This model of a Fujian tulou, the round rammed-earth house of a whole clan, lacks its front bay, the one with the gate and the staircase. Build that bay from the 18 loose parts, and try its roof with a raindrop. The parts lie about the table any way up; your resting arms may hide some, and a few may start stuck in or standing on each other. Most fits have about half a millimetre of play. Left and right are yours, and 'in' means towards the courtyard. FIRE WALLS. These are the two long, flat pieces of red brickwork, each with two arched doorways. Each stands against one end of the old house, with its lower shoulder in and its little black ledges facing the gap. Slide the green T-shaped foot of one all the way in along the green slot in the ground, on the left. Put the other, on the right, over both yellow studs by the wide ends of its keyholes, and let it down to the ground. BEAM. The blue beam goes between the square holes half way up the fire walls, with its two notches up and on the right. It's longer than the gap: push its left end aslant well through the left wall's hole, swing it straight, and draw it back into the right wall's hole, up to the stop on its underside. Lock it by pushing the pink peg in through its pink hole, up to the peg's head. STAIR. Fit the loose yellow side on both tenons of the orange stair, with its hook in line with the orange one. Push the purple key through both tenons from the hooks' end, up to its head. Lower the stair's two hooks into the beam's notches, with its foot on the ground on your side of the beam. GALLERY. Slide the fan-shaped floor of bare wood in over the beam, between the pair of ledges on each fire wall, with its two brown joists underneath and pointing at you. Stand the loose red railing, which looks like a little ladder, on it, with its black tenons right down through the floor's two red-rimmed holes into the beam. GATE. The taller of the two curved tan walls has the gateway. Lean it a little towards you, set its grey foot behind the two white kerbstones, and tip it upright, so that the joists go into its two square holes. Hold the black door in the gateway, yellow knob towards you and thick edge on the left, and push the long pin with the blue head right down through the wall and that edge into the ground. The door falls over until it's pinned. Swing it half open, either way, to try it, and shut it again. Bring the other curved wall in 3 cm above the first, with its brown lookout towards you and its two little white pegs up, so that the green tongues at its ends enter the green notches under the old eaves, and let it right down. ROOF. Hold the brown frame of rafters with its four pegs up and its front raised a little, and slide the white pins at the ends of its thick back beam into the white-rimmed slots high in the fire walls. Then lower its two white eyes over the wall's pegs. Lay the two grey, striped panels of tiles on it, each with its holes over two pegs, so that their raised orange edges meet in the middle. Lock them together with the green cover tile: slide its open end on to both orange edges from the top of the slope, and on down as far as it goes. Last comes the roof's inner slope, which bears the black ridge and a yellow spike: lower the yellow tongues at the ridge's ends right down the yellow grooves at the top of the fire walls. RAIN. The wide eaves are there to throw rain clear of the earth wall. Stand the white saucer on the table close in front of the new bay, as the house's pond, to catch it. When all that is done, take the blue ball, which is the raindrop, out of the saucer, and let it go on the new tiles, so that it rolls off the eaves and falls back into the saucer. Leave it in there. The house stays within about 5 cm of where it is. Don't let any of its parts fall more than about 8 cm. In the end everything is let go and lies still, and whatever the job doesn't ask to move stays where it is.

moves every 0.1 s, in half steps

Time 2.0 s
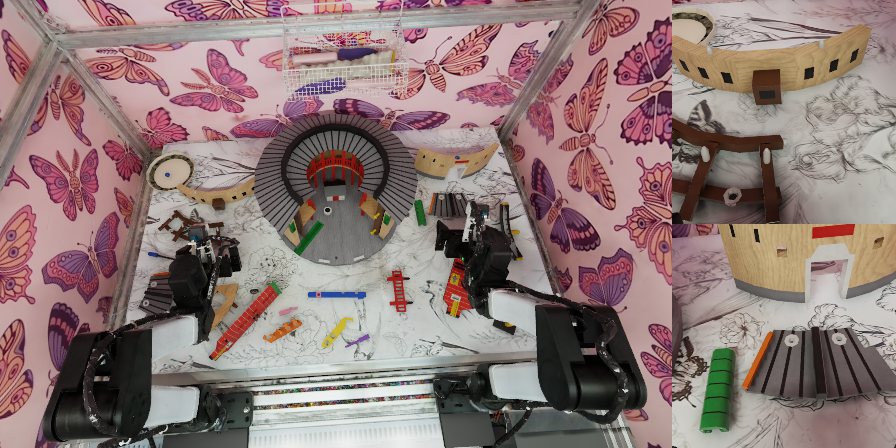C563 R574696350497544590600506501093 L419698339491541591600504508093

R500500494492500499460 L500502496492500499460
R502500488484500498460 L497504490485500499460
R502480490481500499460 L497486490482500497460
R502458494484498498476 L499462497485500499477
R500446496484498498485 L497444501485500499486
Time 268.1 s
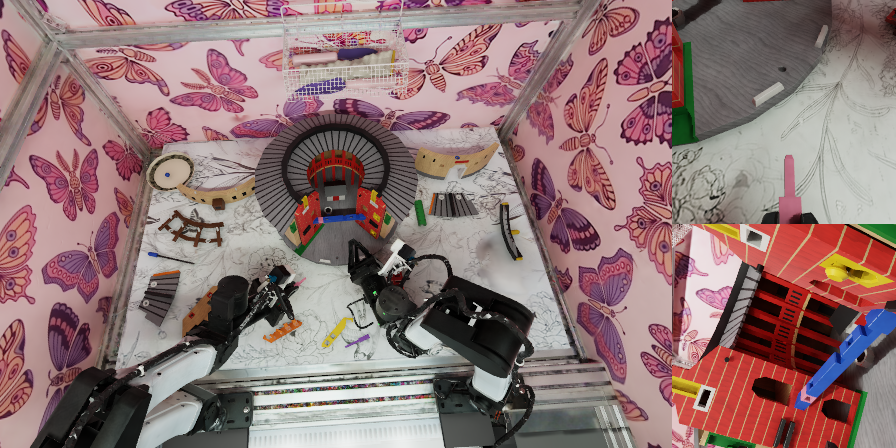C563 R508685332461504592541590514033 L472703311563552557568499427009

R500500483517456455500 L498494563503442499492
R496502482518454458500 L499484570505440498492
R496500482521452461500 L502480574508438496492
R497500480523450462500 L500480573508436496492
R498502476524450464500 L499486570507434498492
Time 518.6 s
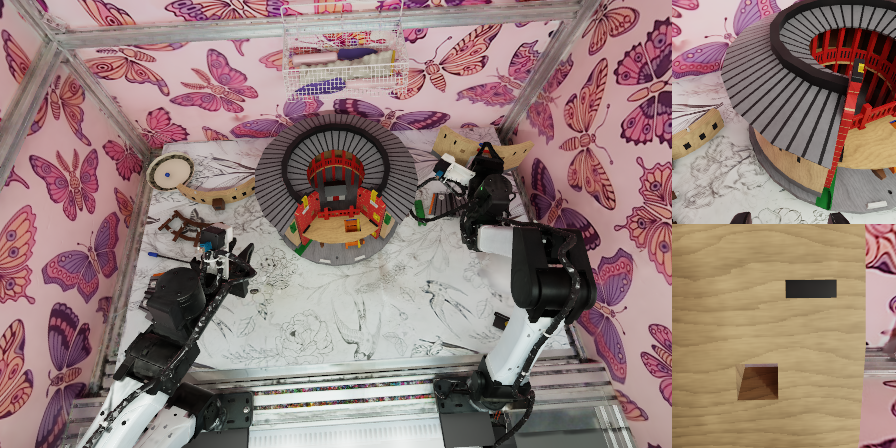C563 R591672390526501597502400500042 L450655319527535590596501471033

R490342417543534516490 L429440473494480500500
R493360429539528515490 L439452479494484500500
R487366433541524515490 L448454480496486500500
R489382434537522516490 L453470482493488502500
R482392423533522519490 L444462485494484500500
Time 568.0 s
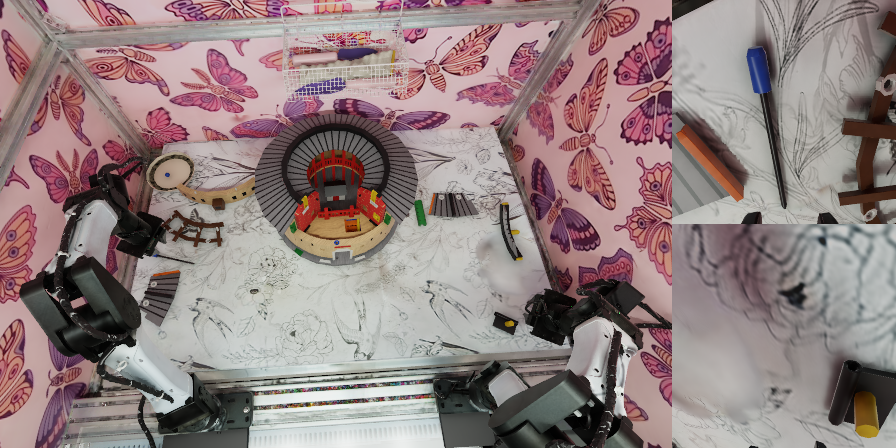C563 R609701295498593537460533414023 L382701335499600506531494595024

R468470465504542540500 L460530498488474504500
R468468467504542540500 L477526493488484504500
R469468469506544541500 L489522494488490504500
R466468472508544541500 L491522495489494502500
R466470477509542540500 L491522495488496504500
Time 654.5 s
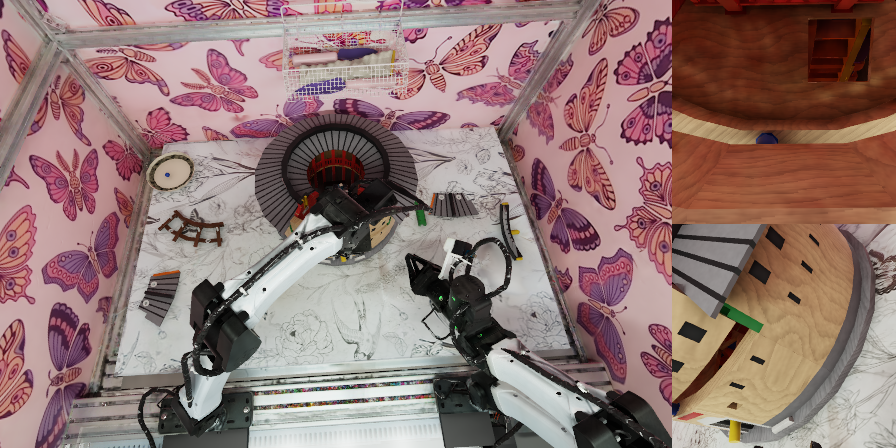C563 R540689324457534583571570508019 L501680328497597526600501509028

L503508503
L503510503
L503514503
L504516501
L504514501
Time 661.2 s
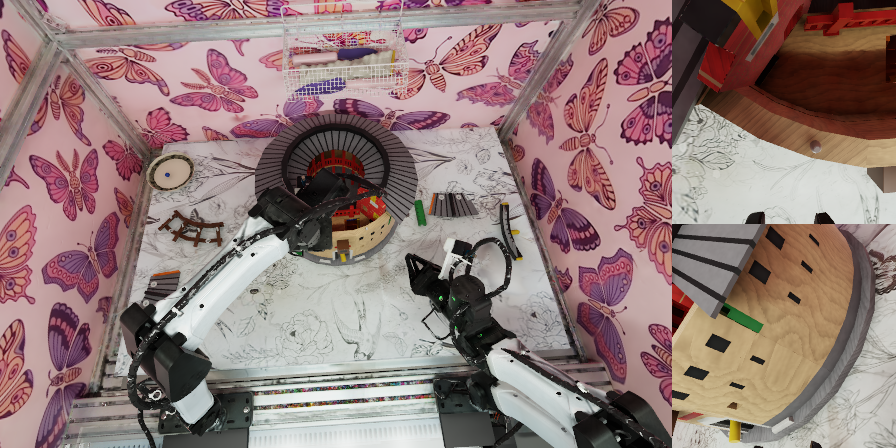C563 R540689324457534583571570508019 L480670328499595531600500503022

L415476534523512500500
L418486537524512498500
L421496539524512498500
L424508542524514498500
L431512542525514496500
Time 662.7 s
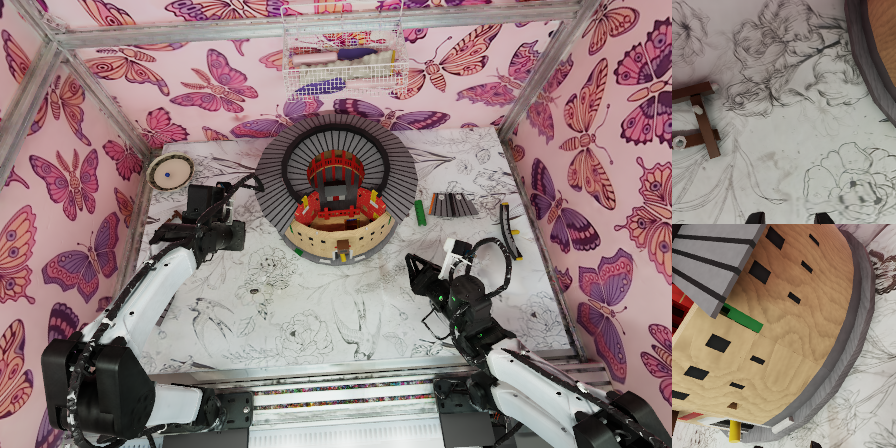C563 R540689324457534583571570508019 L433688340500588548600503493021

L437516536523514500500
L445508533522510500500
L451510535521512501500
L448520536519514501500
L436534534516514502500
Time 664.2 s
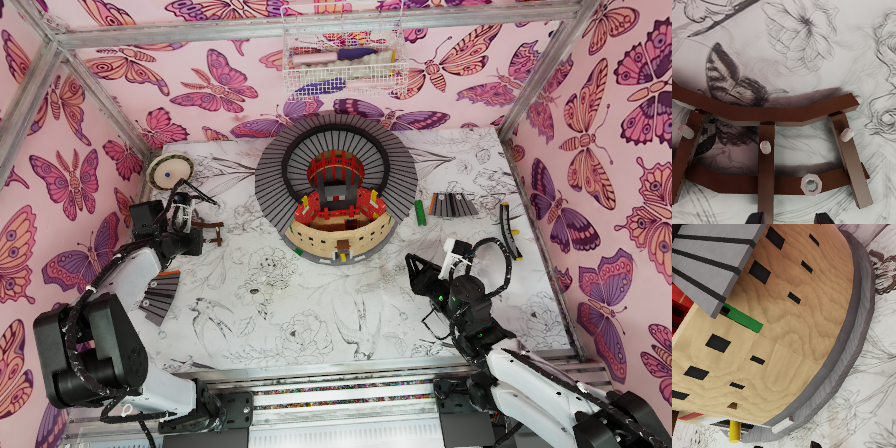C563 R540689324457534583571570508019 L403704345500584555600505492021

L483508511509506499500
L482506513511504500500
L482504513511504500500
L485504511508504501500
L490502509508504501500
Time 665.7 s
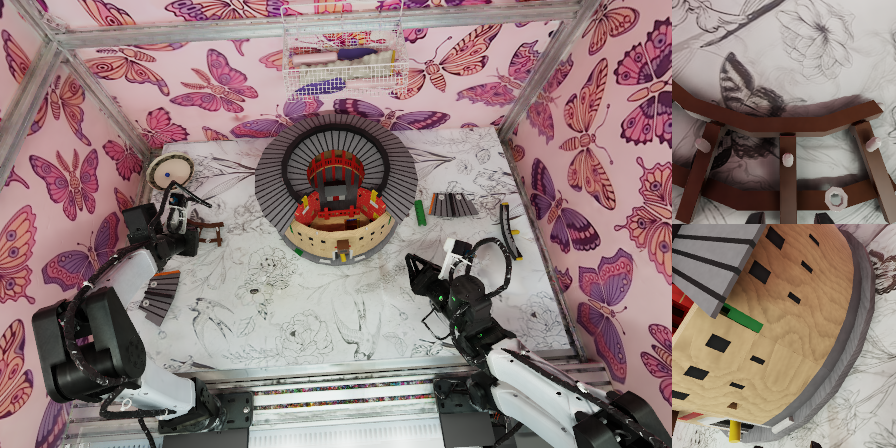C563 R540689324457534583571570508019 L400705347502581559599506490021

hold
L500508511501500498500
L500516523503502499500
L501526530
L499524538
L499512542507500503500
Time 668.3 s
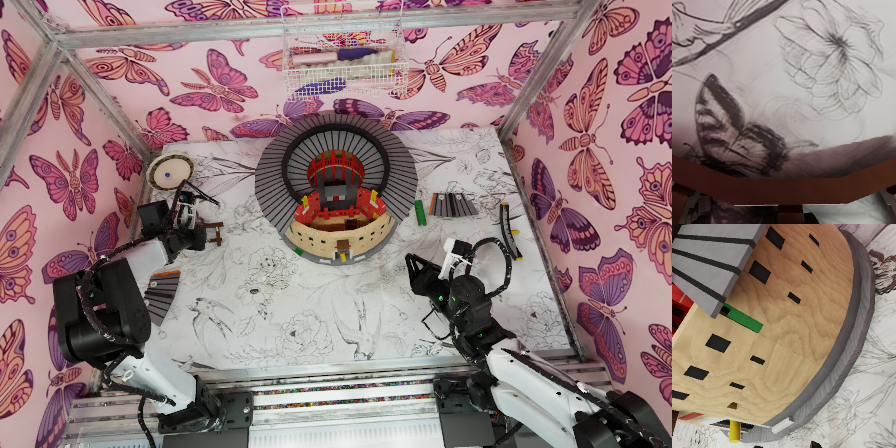C563 R540689324457534583571570508019 L400716355503581559599505489010

L502466494
L502450494
L501432496
L499416504
L497426507507500503491
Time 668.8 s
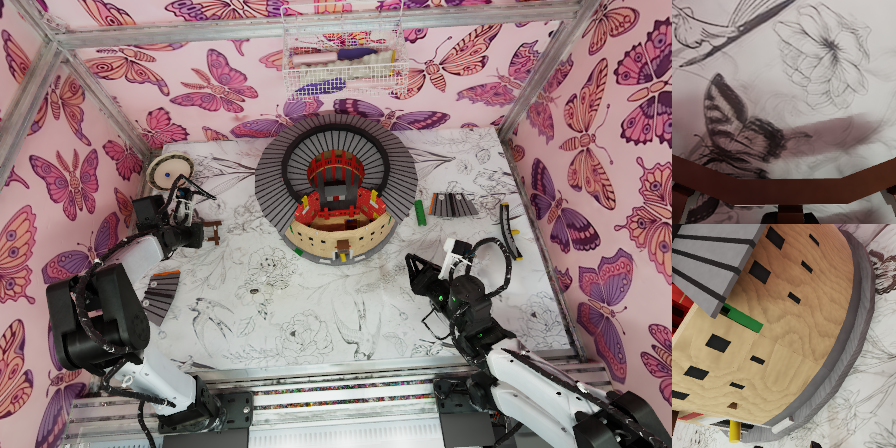C563 R540689324457534583571570508019 L400710354503583556599504489010

L498446506507500503491
L500468500
L502476501
L501474503506500502491
L500474504507500503491
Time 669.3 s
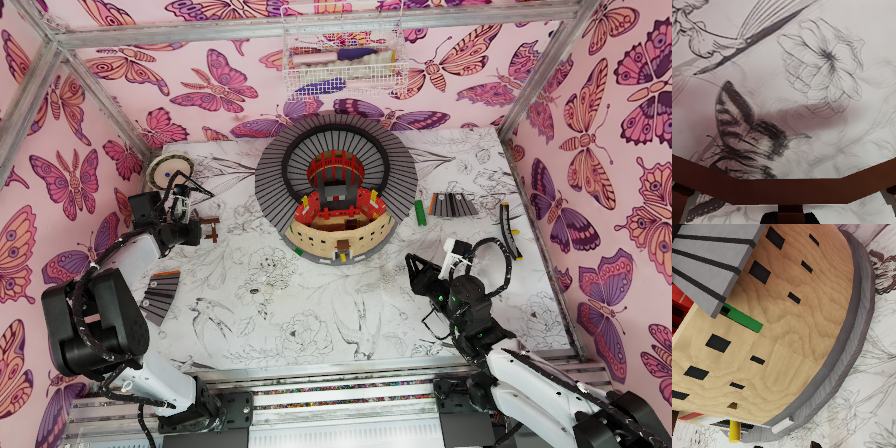C563 R540689324457534583571570508019 L400707354503582557599504489010

L500478504507500503491
L500488504
hold
L500506500
L500506500
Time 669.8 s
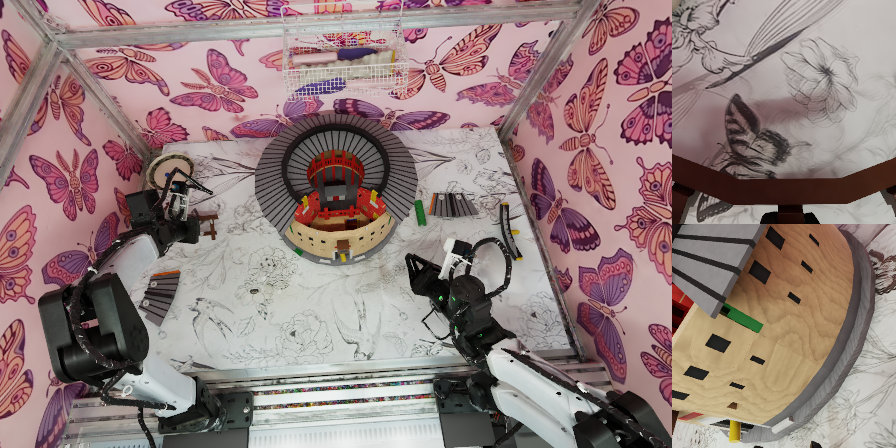C563 R540689324457534583571570508019 L400704355502581559599505489010

L501506498
L501508498
L501508496
L501506498
L501504498
L501504498
L501504498
L503484482493500497491
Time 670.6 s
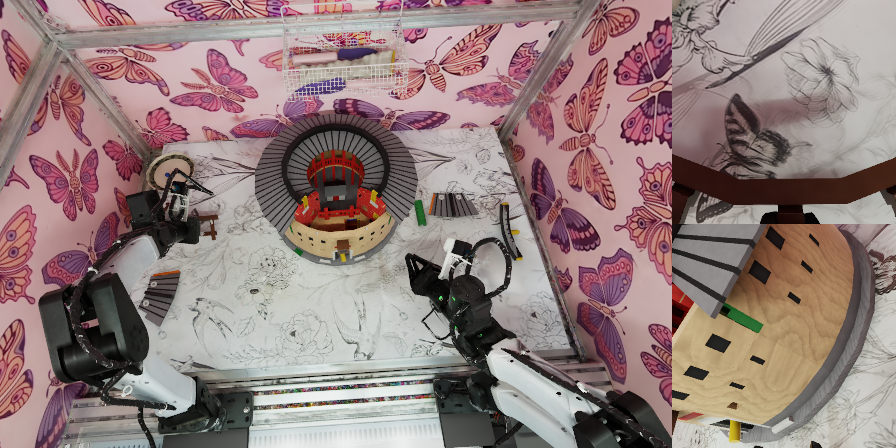C563 R540689324457534583571570508019 L400704354502581559599505490010

L506462466489500496491
L510424450487500495491
L509384448493500497491
L508356450
L511350449
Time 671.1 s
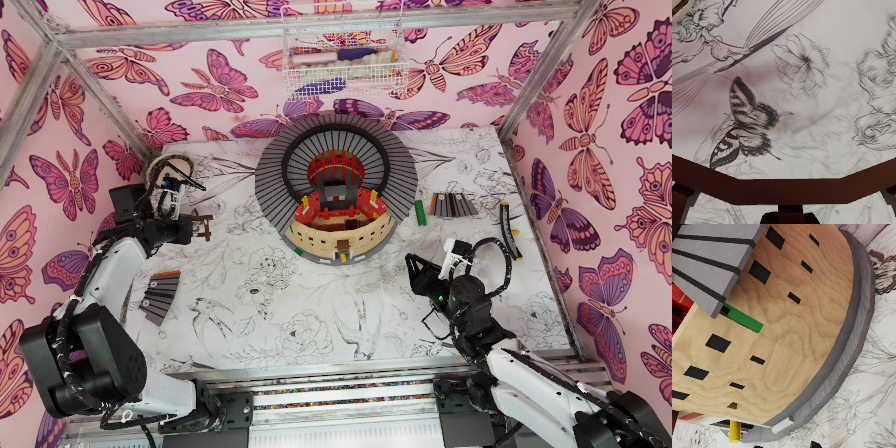C563 R540689324457534583571570508019 L403688347503582557599504489010

L515360442493496497491
L521368437491492496491
L536384439490486498491
L554394441494482500491
L571424452494480498491
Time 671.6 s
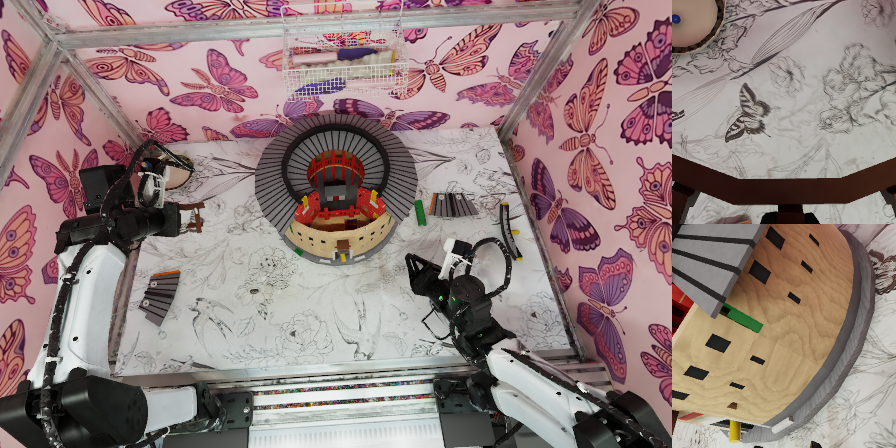C563 R540689324457534583571570508019 L410662340500581558600505493010

L574448462496476499491
L566468471498474499491
L564478477500474500491
L561482480502474501491
L565484482503474499491
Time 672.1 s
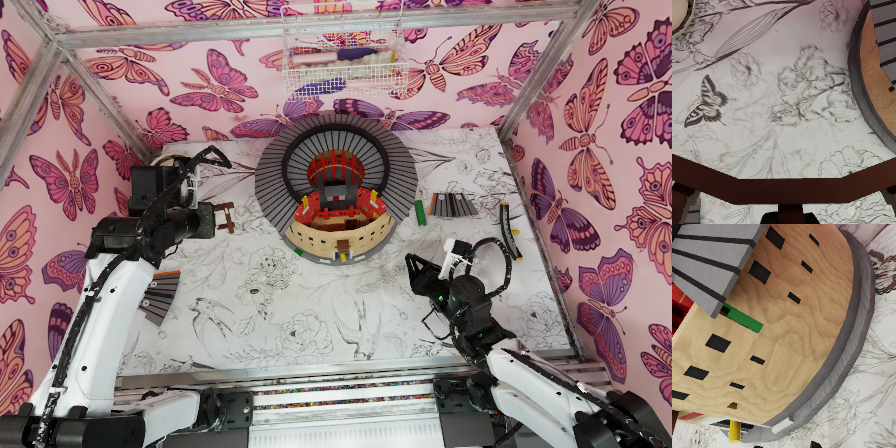C563 R540689324457534583571570508019 L429658336497582558600504500010

L537488486502478501491
L535492485502478501491
L542492486501478503491
L562494483501480503491
L547494488499484502491
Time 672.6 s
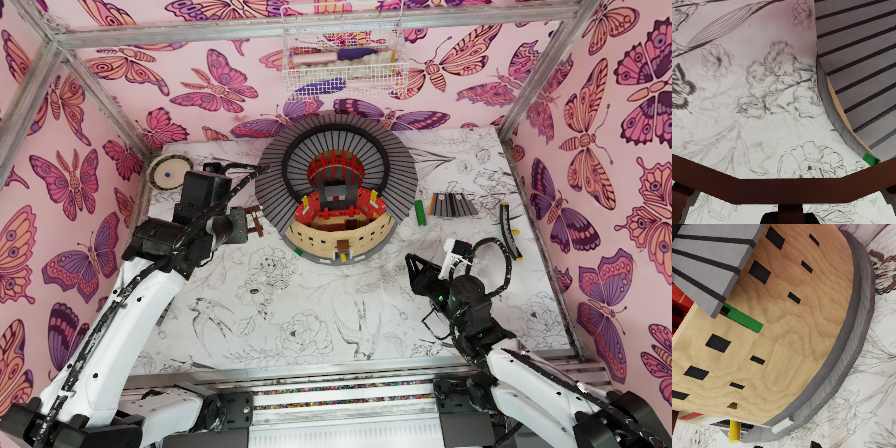C563 R540689324457534583571570508019 L444658333494581558600503506010

L541494492499480502491
L544496495499478502491
L561498491500480504491
L546498492500484504491
L540498491500482506491
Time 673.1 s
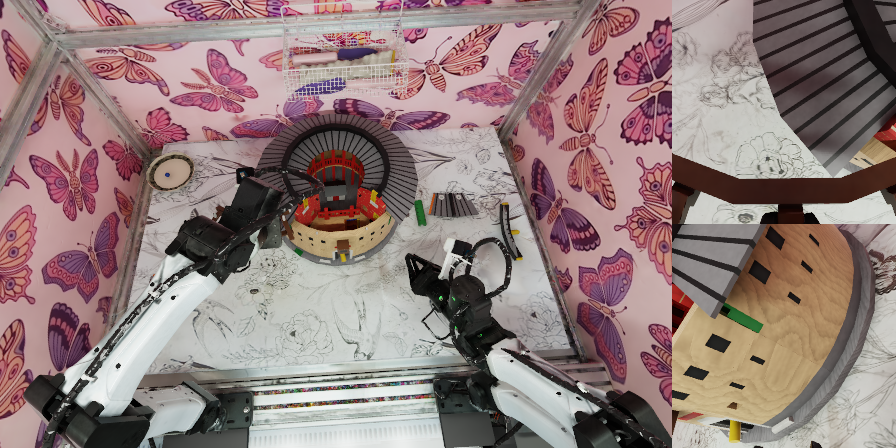C563 R540689324457534583571570508019 L458658331492581558599502511010

L543494493500480506491
L560494493500482506491
L544498491500486506491
L538500491499484508491
L540498489499482508491
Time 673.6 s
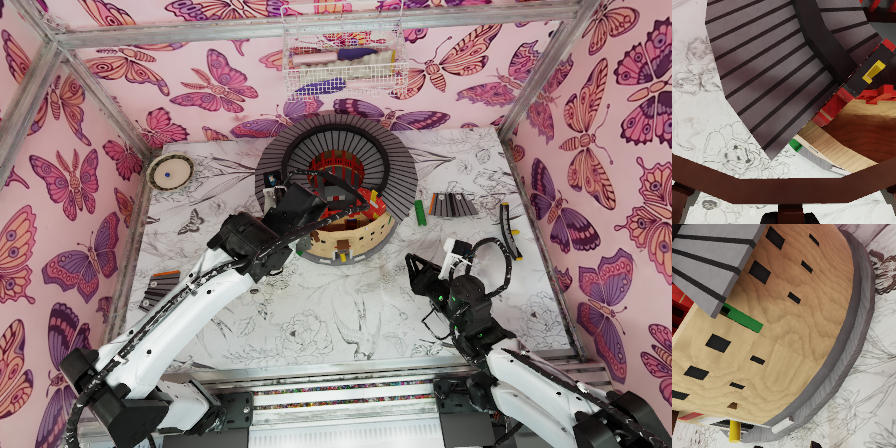C563 R540689324457534583571570508019 L471658329490581557599501516010

L559496492501482509491
L542500490498486510491
L535504492498486512491
L536502494500484511491
L553502494502486511491
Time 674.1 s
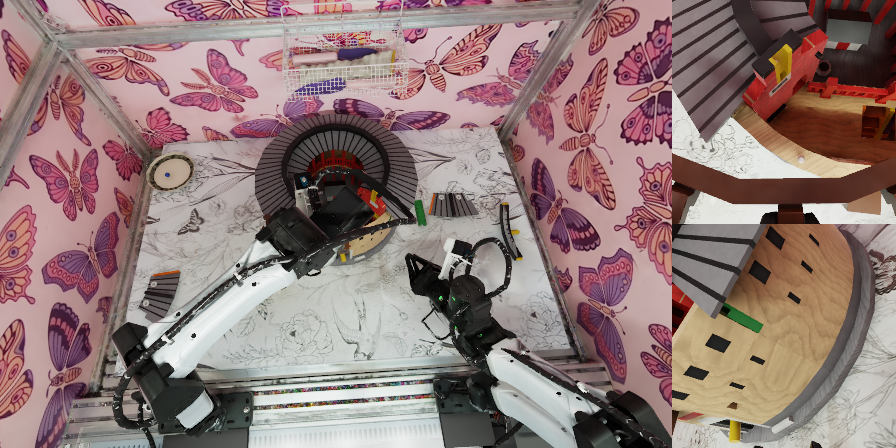C563 R540689324457534583571570508019 L486658328488581558598500521010

L537506493500490511491
L535512498500490511491
L533514508502490511491
L551514517505490508491
L548532520502494511491
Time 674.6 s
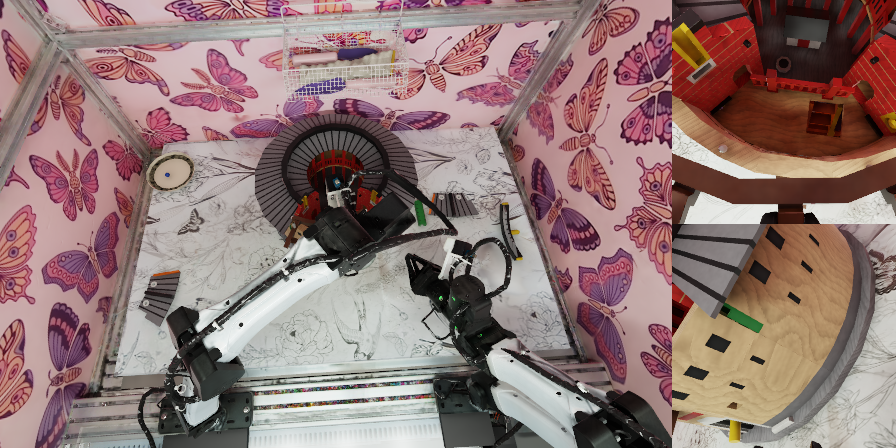C563 R540689324457534583571570508019 L501660329488580559597497523010

L532542523500494513491
L511540528499494515491
L501532526500494513491
L493526523501496513491
L485522522502496511491
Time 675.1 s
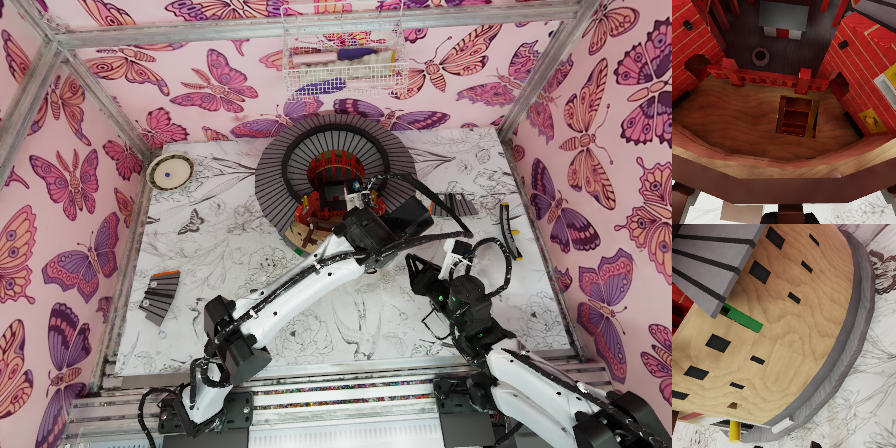C563 R540689324457534583571570508019 L508667332487580558597499523010

L485520524502496511491
L482522525501496513491
L480528525499496515491
L480530525499496515491
L480526525499496515491
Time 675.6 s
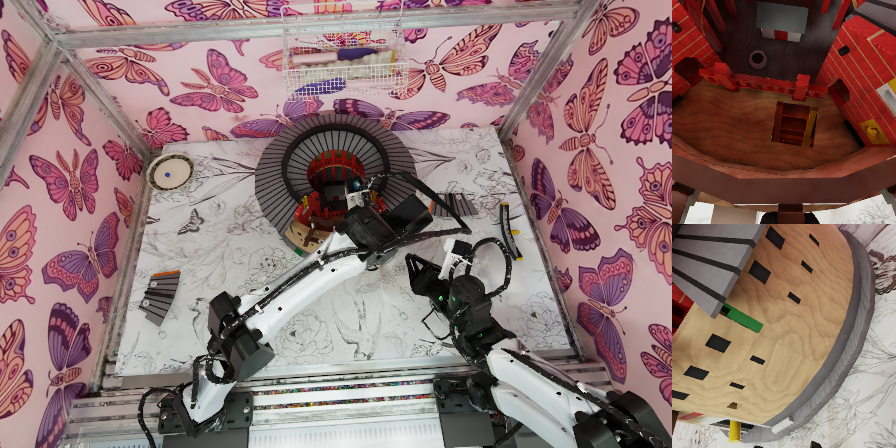C563 R540689324457534583571570508019 L508670334486580558597499525010

L482520521500498513491
L481516516500498513491
L482510515500498513491
L481510512500498513491
L481510512500498513491
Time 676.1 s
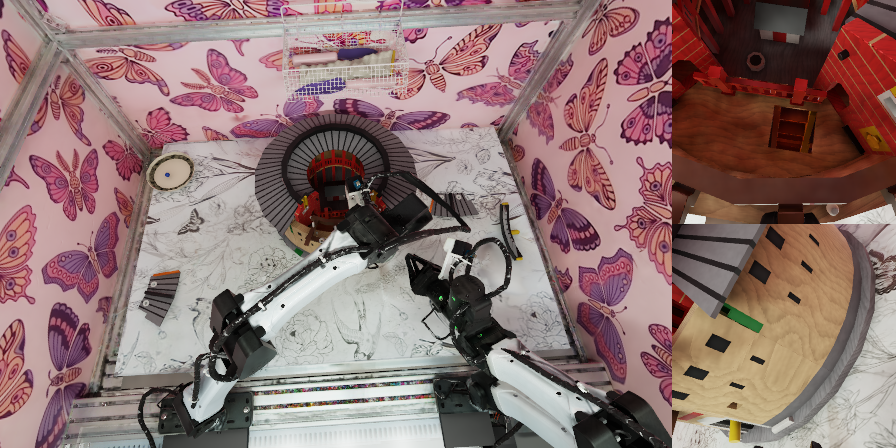C563 R540689324457534583571570508019 L508671336486580558597499525010

L481508512500498513491
L481506510500498511491
L485502505501500509491
L490500498500500506491
L494500498
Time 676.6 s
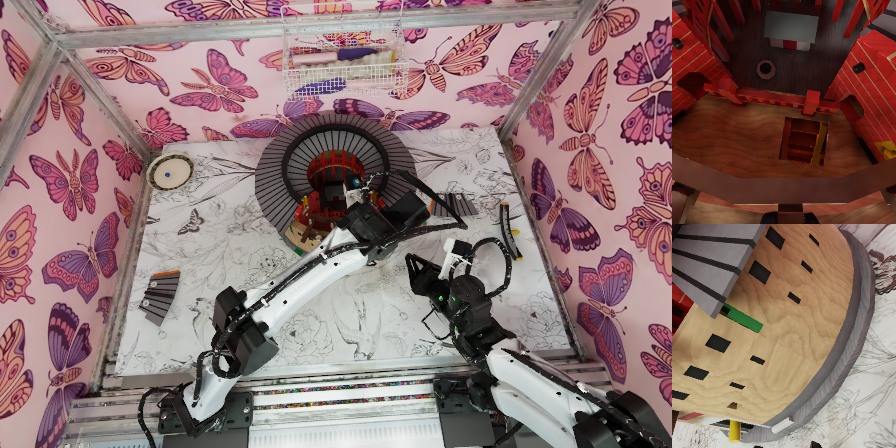C563 R540689324457534583571570508019 L506672337482579558597503526010

L497500497
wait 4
L501500503
L502502505
L501506509
L500508513
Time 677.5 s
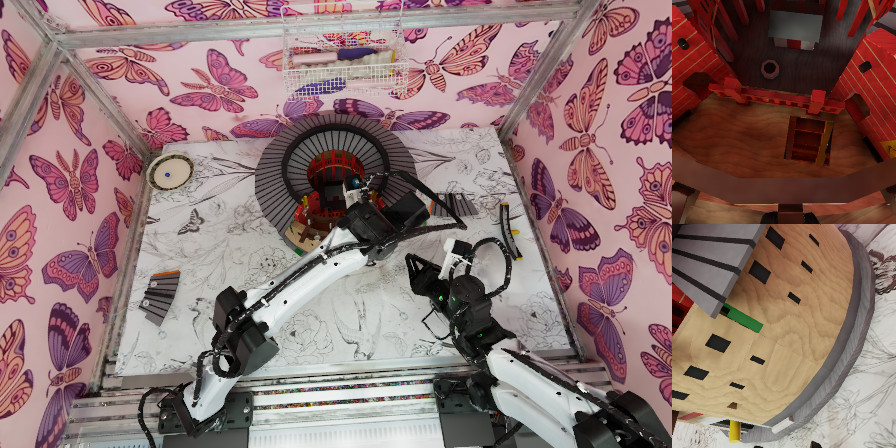C563 R540689324457534583571570508019 L506672337481579558597504526010

L500508513
L501508513
L503506510
L505504508
L505500508
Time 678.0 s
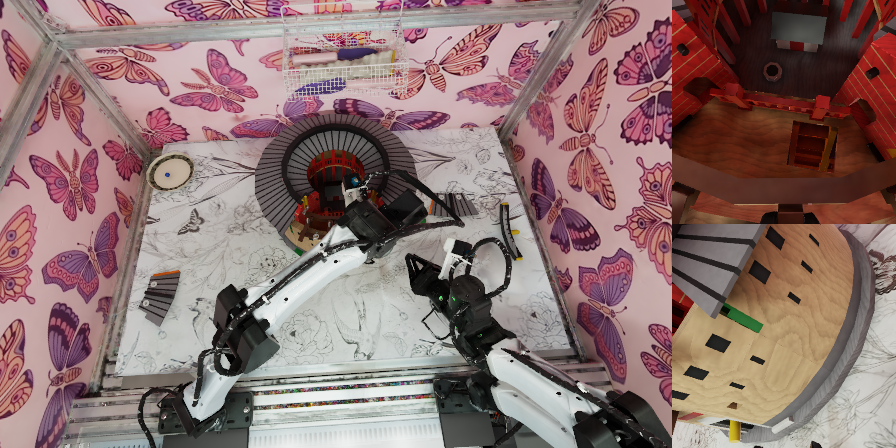C563 R540689324457534583571570508019 L505673338480579558597505526010

L505500508
L504502508
L502504507
L504502508
L502504505
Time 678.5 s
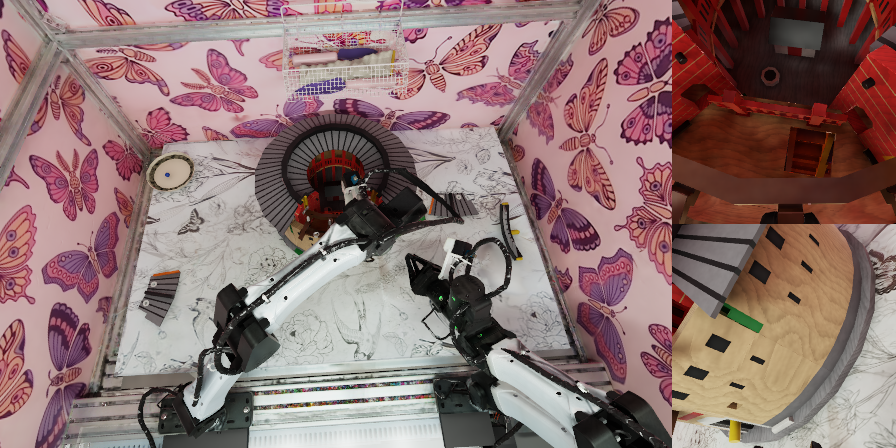C563 R540689324457534583571570508019 L505673340481579558596504526010

L503502503
hold
hold
L504500501
hold
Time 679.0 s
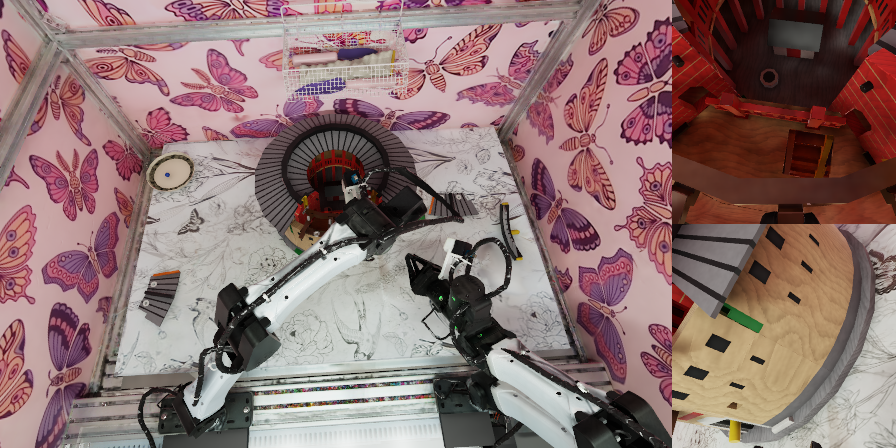C563 R540689324457534583571570508019 L505673340481579558596504526010

L502500501
hold
L501500498
hold
L501498498
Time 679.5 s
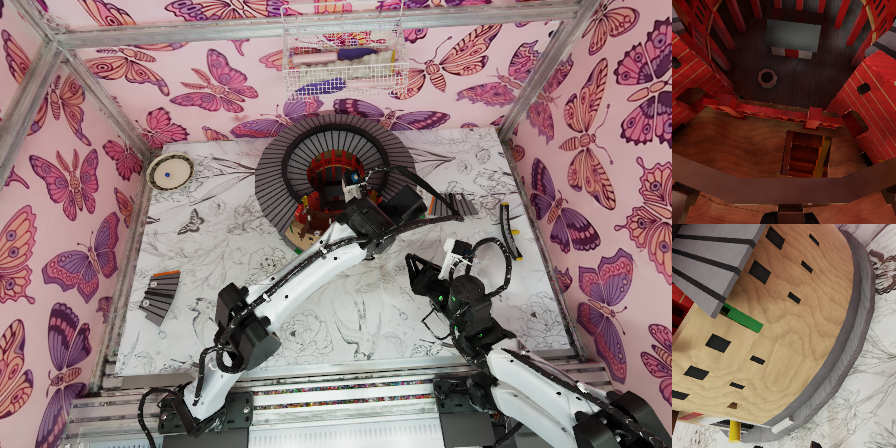C563 R540689324457534583571570508019 L506673340482579558597504526010

hold
hold
L498498499
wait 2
L500498500
hold
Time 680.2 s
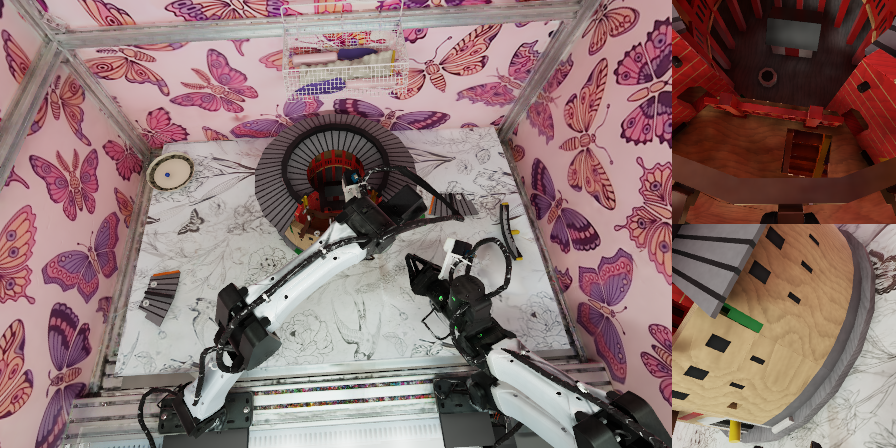C563 R540689324457534583571570508019 L506672340482580558597504526010

L500498500
hold
L500496500
hold
hold
hold
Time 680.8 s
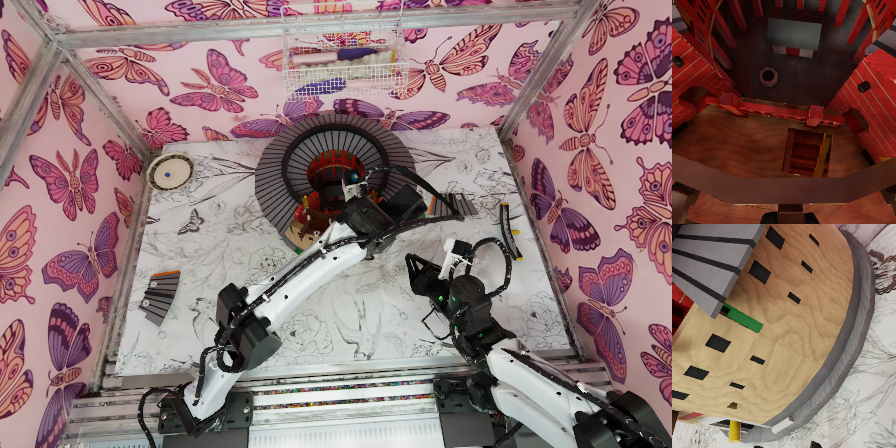C563 R540689324457534583571570508019 L505672340481580558597504526010

L501498503
L501496503
L501496503
hold
L500498504
L500500506
L500502506
L499504508
L499502508
L499504508503500499491
L498504510
L498504510504500500491
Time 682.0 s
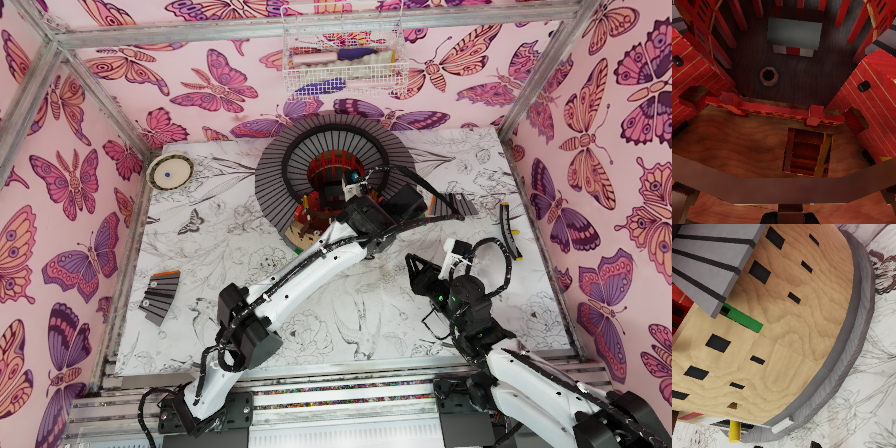C563 R540689324457534583571570508019 L505672340481580557597504525010

L498504510
L498502510506498500491
L498500506
L496500505
L497500503504500500491
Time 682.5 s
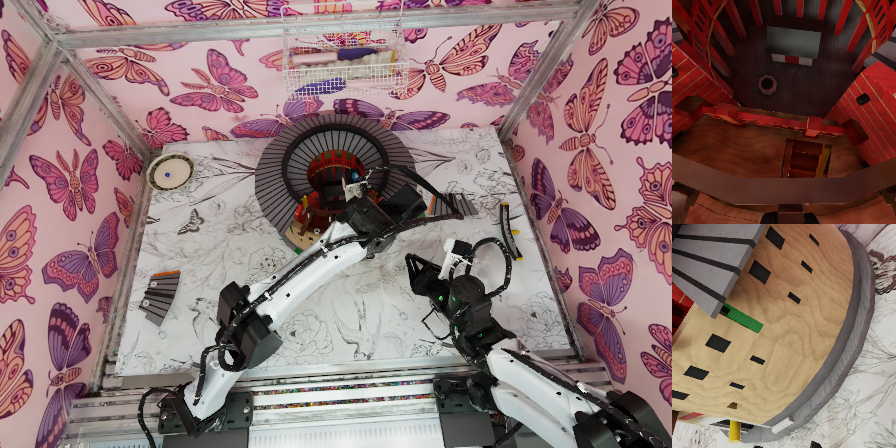C563 R540689324457534583571570508019 L505673342481578559596504526010

hold
hold
hold
hold
L501498503
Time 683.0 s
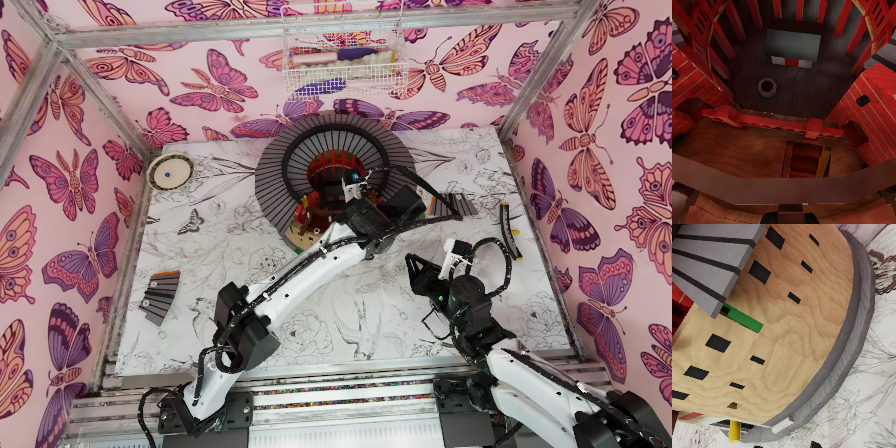C563 R540689324457534583571570508019 L505673342481577560597504526010

L502498505503500497491
L502496505505500498491
L505498504507500498491
L505498504507500498491
L505498504510500497491
